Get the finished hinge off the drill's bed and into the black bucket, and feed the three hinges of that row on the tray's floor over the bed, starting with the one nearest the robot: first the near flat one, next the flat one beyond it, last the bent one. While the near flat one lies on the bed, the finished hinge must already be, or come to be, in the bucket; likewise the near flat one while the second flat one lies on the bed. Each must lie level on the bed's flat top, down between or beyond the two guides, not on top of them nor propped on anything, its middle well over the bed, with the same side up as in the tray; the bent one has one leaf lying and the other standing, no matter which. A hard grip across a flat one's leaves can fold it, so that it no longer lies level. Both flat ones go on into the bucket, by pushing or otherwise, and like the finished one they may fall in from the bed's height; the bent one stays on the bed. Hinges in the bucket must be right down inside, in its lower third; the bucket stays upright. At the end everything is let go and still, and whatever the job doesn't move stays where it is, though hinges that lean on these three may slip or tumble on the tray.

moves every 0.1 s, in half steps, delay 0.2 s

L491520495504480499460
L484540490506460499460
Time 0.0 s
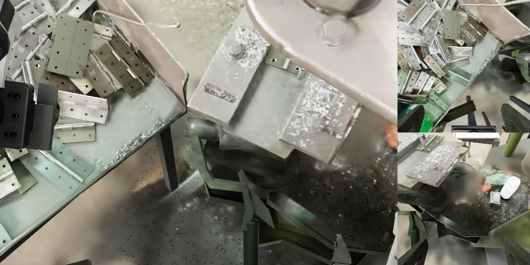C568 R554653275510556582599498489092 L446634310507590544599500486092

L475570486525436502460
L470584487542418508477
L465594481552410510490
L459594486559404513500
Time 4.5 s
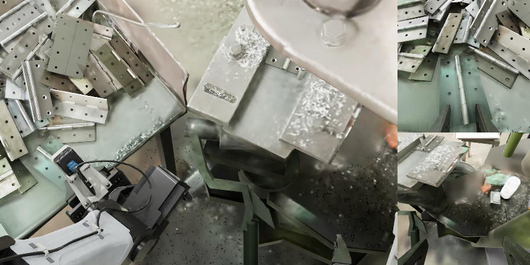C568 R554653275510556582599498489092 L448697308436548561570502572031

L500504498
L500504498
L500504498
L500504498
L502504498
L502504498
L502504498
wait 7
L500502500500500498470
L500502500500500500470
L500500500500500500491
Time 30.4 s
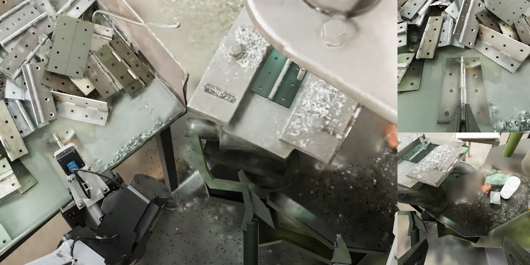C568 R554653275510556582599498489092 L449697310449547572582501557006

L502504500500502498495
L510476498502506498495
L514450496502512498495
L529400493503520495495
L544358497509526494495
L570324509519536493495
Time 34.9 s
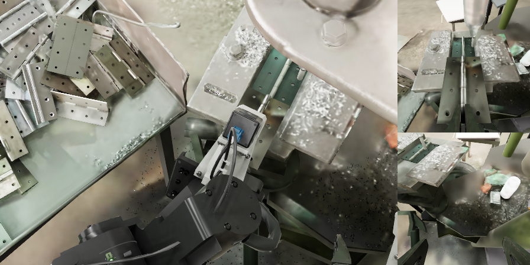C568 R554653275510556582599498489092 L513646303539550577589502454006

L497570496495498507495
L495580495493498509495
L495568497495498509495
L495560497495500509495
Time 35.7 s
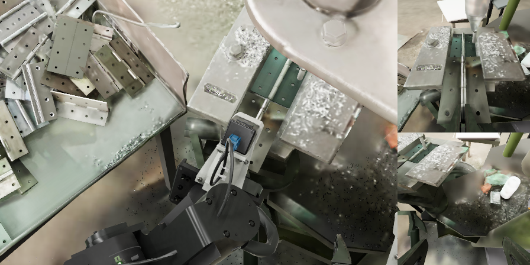C568 R554653275510556582599498489092 L513651303540548578589500455006

L493544497495500509495
L493544497495500509495
L495534497495500507495
L500522498
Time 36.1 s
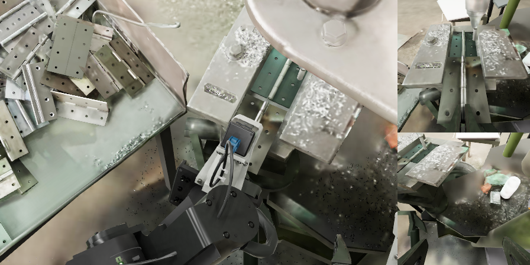C568 R554653275510556582599498489092 L513653303539549578589501455006

L500512500
L500506500
hold
hold
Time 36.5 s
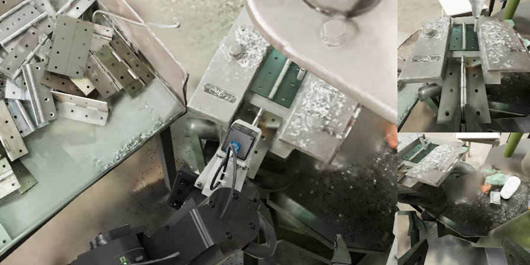C568 R554653275510556582599498489092 L512656302538551577589502455006

L509502509498502500495
L515504516498504502495
L525502530
L532502546498506502495
L535498555498506502495
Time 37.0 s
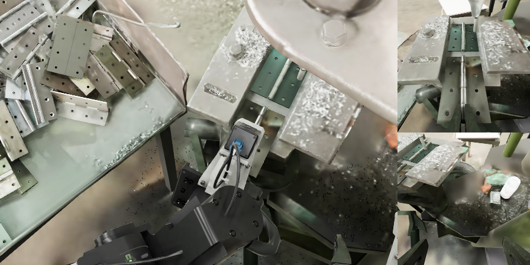C568 R554653275510556582599498489092 L514657306537550578590501456007

L537498555498508502495
L537500557497508505495
L537500557497508505495
L538500559498508502495
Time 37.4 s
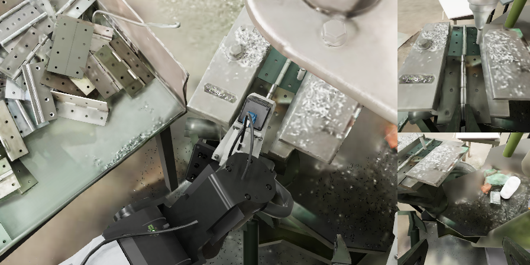C568 R554653275510556582599498489092 L519657314537550578590501457007

L538500559498506502495
L535500555498506502495
L532498550498506502495
L522500539499506504495
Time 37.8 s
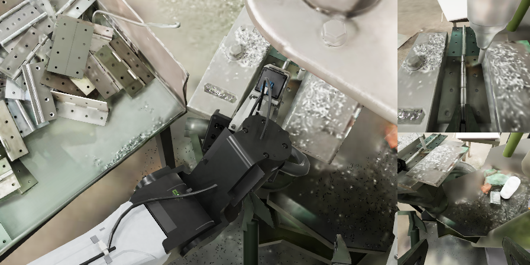C568 R554653275510556582599498489092 L524657323537550578590501457007

L515498530
L511498519
L508498513
L506498509
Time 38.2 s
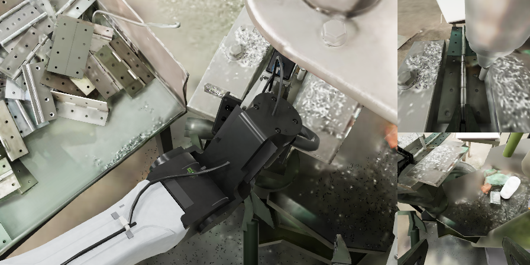C568 R554653275510556582599498489092 L526657328537550578590501457007

L506498509
L506498509
L505498505
L504498501
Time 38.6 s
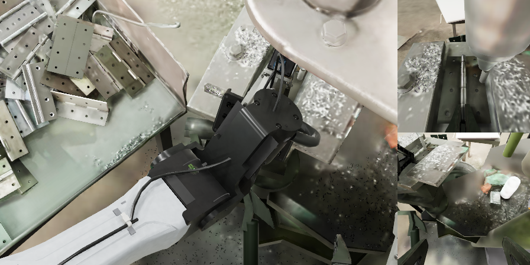C568 R554653275510556582599498489092 L526657329538551578590502456007

hold
hold
hold
hold
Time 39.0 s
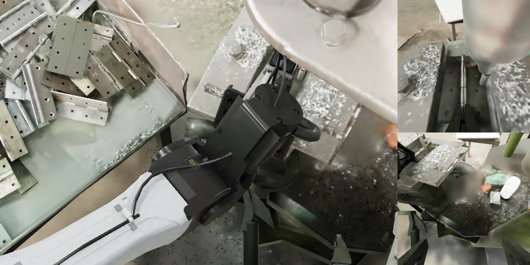C568 R554653275510556582599498489092 L526657329538551577589502455007

hold
hold
L502498500500500498515
L502498500500500498515
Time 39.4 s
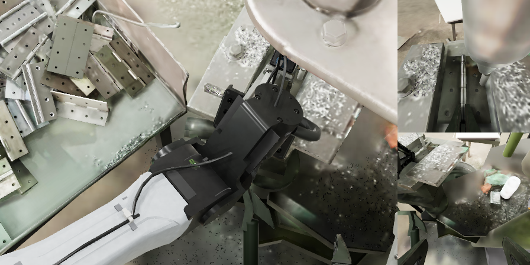C568 R554653275510556582599498489092 L526657329538551577589502455007

L493476495501494496510
L483456493503488491500
L453436461498472488500
L424416429496458485500
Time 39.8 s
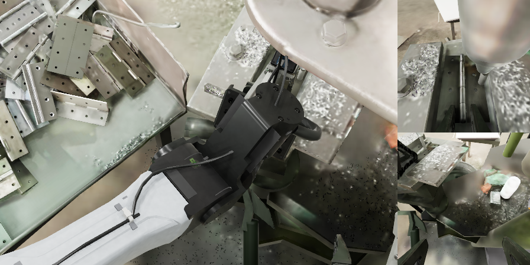C568 R554653275510556582599498489092 L526657328538553576589502455020

L398414417491446483500
L385418427489438481500
L367456468481432485509
L359488504477430485509
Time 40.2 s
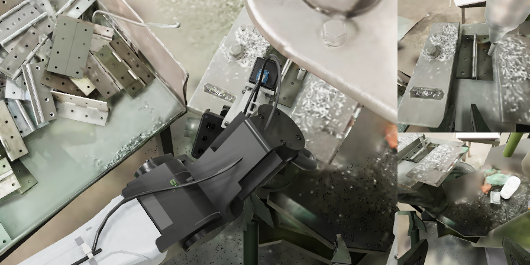C568 R554653275510556582599498489092 L512651314521565573596503471020

L352508527473428486505
L349516530472428486500
L355516531473430482500
L359524530471432482500
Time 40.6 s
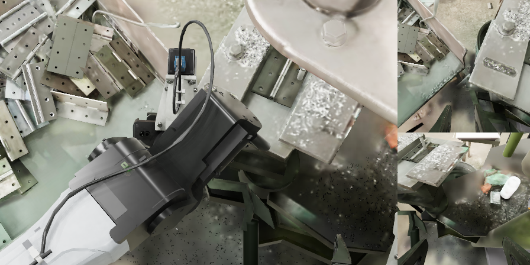C568 R554653275510556582599498489092 L486653315494578562600502507029

L365534531470426478500
L372536534472422474500
L414546544473416470500
L452554552475412468500
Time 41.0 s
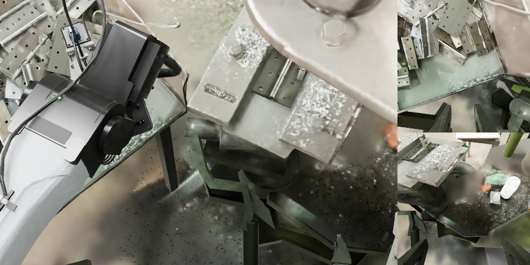C568 R554653275510556582599498489092 L459659321478591536585500552029

L494566562474412466500
L510570563476412463500
L515572558480416465500
L514574550481420467500
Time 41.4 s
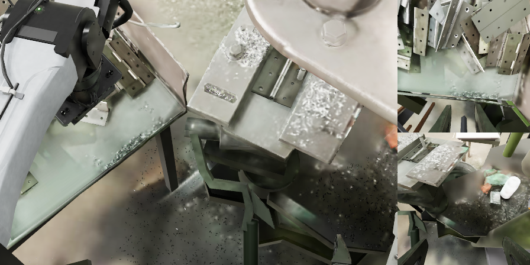C568 R554653275510556582599498489092 L456669330482598512560501580029

L505576534485434472500
L501578522491446479500
L496560511496464488500
L494548501495476495500
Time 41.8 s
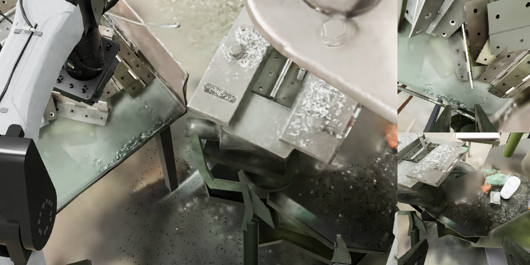C568 R554653275510556582599498489092 L457682338496600498531503595029

L492538489492486499500
L492530485492490501500
L492524485492492503500
L490520485495492505500
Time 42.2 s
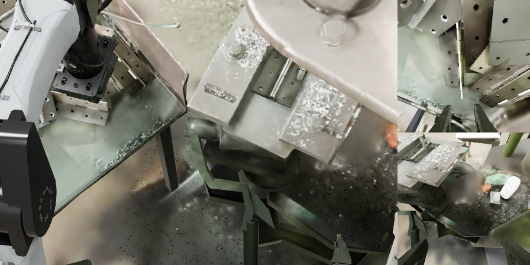C568 R554653275510556582599498489092 L457686340501600499524501597029

L490520485495494505500
L490520485495494505500
L490512489495494505500
L491506495499496504500
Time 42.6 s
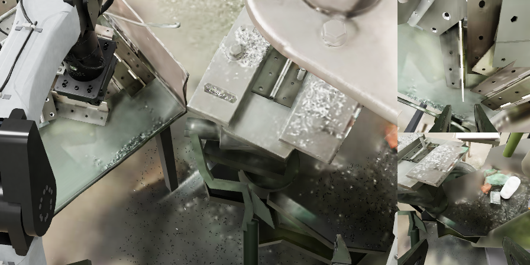C568 R554653275510556582599498489092 L457687338500600497523503597029

L493504497
L493504497
hold
hold
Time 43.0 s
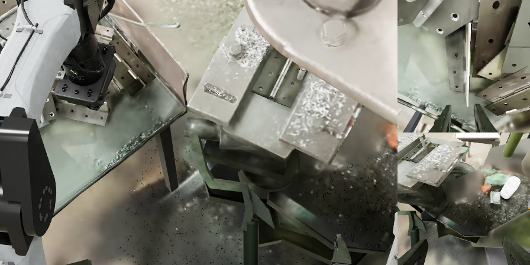C568 R554653275510556582599498489092 L456689338499600496521504598029

hold
hold
hold
hold
